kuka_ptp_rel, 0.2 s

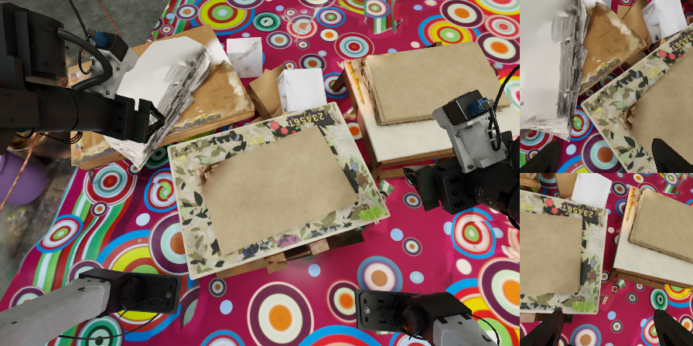R joints 13 58 68 -61 2 -18, 259 -257 252, 62 10 -78, 42 -88 22, 83. L joints -5 77 79 -59 9 7, 328 256 237, 51 -20 -84, -26 -96 7, 84. Camera 91 11 614, 34 4 -94, 7 -100 -2

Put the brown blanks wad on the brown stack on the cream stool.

R: PTP_REL {A1 13.37, A2 -5.42, A3 -9.89, A4 6.92, A5 7.97, A6 -1.91}
R: GRIP(76.6)
L: PTP_REL {A1 -4.89, A2 5.33, A3 -2.95, A4 9.02, A5 2.86, A6 -0.24}
L: GRIP(79.1)
